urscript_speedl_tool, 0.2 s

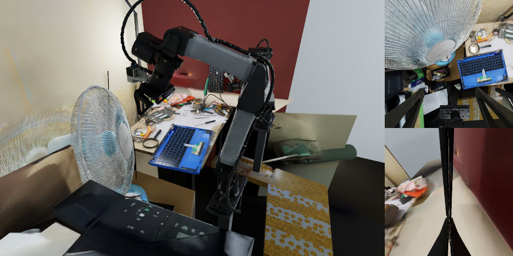R 203 545 1552, -89 26 36, 42 21 88, 4. L -141 302 685, -41 89 22, 45 -1 89, 92. Camera 606, 0 49 87, 100 0 0

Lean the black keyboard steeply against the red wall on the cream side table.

speedl(in_tool([-0.011, 0.027, 0.007, 0.00, 0.00, 0.00]), a=5) # right
rq_move(255) # right
speedl(in_tool([0.000, 0.000, 0.000, 0.00, 0.00, 0.00]), a=5) # left
rq_move(0) # left
